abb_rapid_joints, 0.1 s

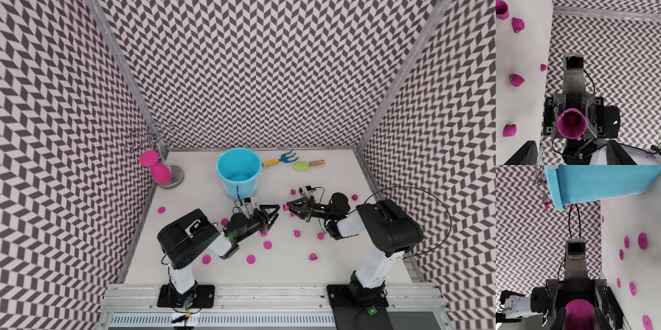R joints 12 104 25 75 -66 90, 294 -86 146, 21 98 -3, -8 -1 -100, 22. L joints -47 104 25 76 11 -92, 269 -32 149, 52 -85 -4, 8 0 100, 53. Camera -102 65 887, 64 2 -77, 0 -100 -2
T_ROB_R: MoveAbsJ [11.6,103.8,25.0,75.3,-65.9,90.2], vmax, fine, tool0;
T_ROB_R: g_MoveTo 21.8;
T_ROB_L: MoveAbsJ [-46.7,103.8,25.3,76.5,11.1,-92.3], vmax, fine, tool0;
T_ROB_L: g_MoveTo 53.4;

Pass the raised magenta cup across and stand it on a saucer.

T_ROB_R: g_MoveTo 15.4;
T_ROB_L: MoveAbsJ [-47.2,105.5,28.0,75.4,10.7,-92.3], vmax, fine, tool0;
T_ROB_L: g_MoveTo 53.3;
